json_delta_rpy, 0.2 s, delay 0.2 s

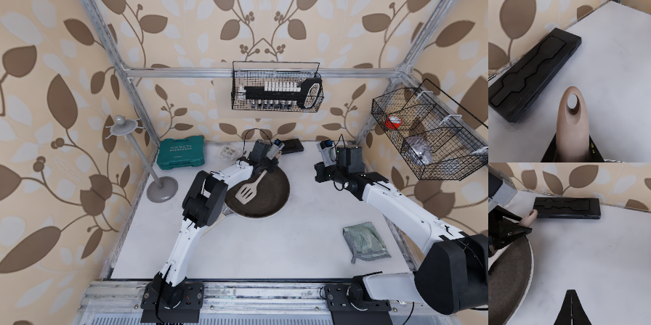R 415 -220 200, 74 20 -64, 27 -96 0, 0. L 535 -74 99, 58 -57 -58, -72 -69 -3, 24. Camera -54 64 800, 63 1 -77, 1 -100 -1

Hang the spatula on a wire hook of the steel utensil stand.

{"left": {"position": {"x": 0.2, "y": 0.9, "z": 0.3}, "grip": 0.00}}
